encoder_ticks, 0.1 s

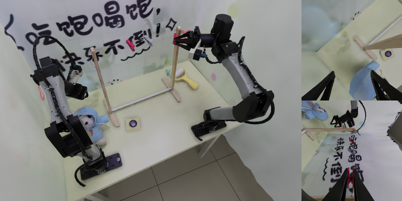R joints -4 60 71 -14 -73 -91, 250 -164 446, 36 93 -2, 4 1 100, 16. L joints 9 81 86 -76 16 41, 298 307 239, 36 -23 -90, -58 -82 -2, 79. Camera -295 157 878, 55 -20 -81, -35 -94 0
2005,2733,2858,1884,1221,1009,16,2147,2965,3025,1185,2235,2519,79

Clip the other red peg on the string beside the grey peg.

2011,2738,2863,1910,1198,1020,10,2147,2965,3025,1185,2235,2519,80
